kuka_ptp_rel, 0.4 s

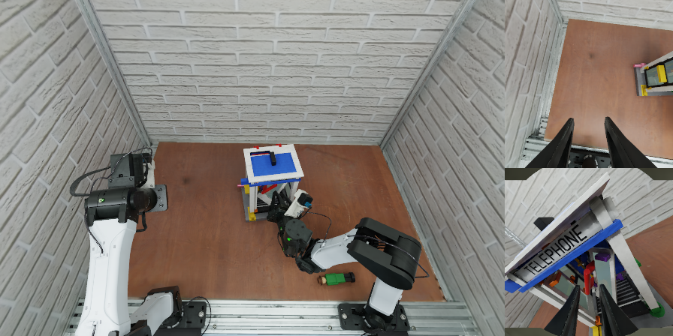R joints 57 104 35 68 47 37, 332 -25 176, 99 16 -2, 12 -80 -59, 26. L joints 8 63 78 -72 0 0, 248 339 291, 56 8 -83, 14 -99 0, 41. Camera -121 68 897, 62 0 -78, 1 -100 1

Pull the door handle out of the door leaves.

R: PTP_REL {A1 -1.52, A2 1.75, A3 1.44, A4 1.27, A5 -1.75, A6 -0.76}
R: GRIP(25.9)
L: GRIP(40.5)
